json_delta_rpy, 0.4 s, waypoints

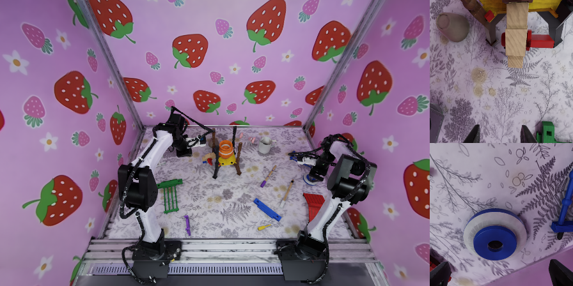R 346 -475 57, 0 -4 -100, 83 -56 2, 93. L 411 187 173, 27 -28 -92, -96 -18 -22, 38. Camera -124 55 882, 64 0 -77, 0 -100 -1

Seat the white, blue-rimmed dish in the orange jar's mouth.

{"right": {"position": {"x": -4.0, "y": 1.9, "z": -1.6}, "rotation": {"roll": 0.8, "pitch": 0.7, "yaw": -0.1}, "grip": 1.00}, "left": {"position": {"x": -0.1, "y": -0.1, "z": 0.0}}}
